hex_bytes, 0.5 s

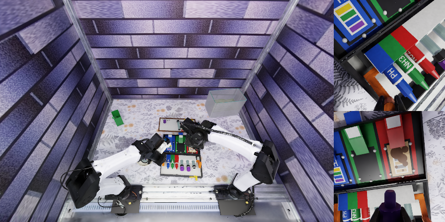R 150 749 365, -4 98 19, 96 9 -25, 22. L -20 803 296, 45 89 8, 72 -30 -62, 14. Camera 886, 0 76 65, 100 0 0

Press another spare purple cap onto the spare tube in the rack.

59B9357C07AC704730E0D800800800800800800FFF
